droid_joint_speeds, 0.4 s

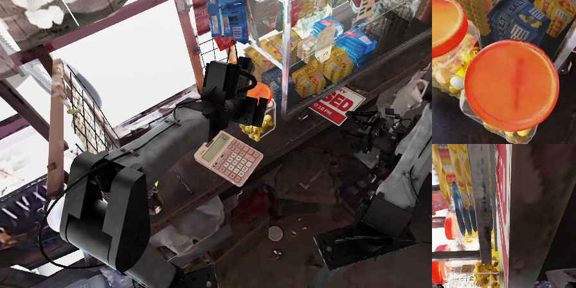R joints -51 140 34 78 -83 65, 318 -357 -4, 84 54 -6, -6 -2 -100, 83. L joints -40 94 68 -15 0 0, 361 -65 161, 58 -47 -67, -63 -77 0, 92. Camera -116 43 713, 57 -1 -82, -23 -96 -15

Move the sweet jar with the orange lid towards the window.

[0.09, 0.05, 0.05, 0.08, 0.00, 0.11, 0.30, 0.00, 0.17, 0.12, 0.05, 0.06, 0.05, 0.00]
